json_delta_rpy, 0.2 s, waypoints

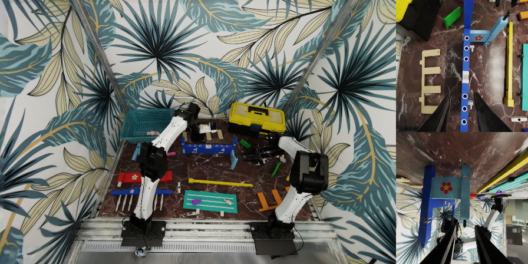R 329 -200 138, 3 87 -49, -100 2 -3, 36. L 426 21 169, 8 -53 -85, -100 -5 -6, 42. Camera -114 68 893, 63 -1 -78, 0 -100 2

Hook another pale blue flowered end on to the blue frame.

{"right": {"position": {"x": -0.1, "y": -2.6, "z": -6.0}, "rotation": {"roll": -0.1, "pitch": 1.0, "yaw": 0.2}, "grip": 0.39}, "left": {"position": {"x": 6.0, "y": 22.4, "z": 38.8}, "rotation": {"roll": -1.0, "pitch": -3.0, "yaw": 3.1}}}
